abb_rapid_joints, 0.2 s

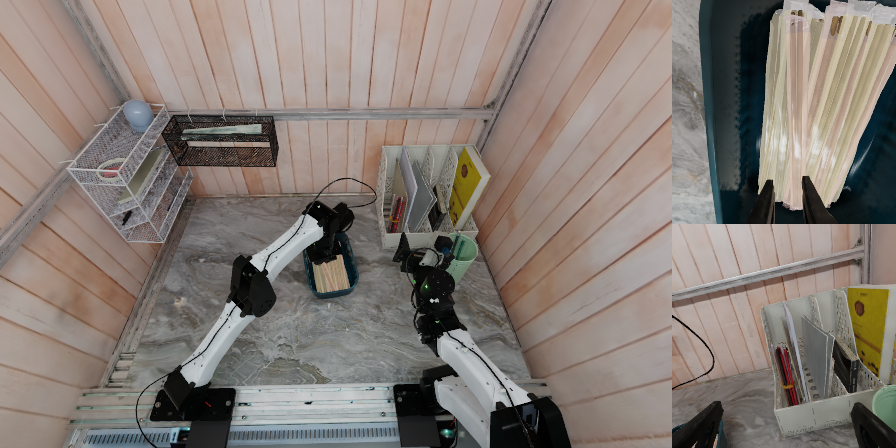R joints 11 52 17 38 16 12, 333 -286 259, 100 -8 4, -7 -97 -21, 91. L joints -42 152 154 -91 -6 -61, 381 -19 80, 8 7 -99, 32 -95 -4, 20. Camera -122 -53 885, 63 -1 -77, -2 -100 0
T_ROB_R: MoveAbsJ [10.9,52.1,17.2,38.0,15.8,11.6], vmax, fine, tool0;
T_ROB_R: g_MoveTo 91.4;
T_ROB_L: MoveAbsJ [-42.4,151.6,154.0,-91.0,-6.4,-61.0], vmax, fine, tool0;
T_ROB_L: g_MoveTo 19.9;

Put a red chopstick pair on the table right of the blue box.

T_ROB_L: MoveAbsJ [-41.9,154.4,156.5,-89.5,-6.3,-61.0], vmax, fine, tool0;
T_ROB_L: g_MoveTo 19.6;
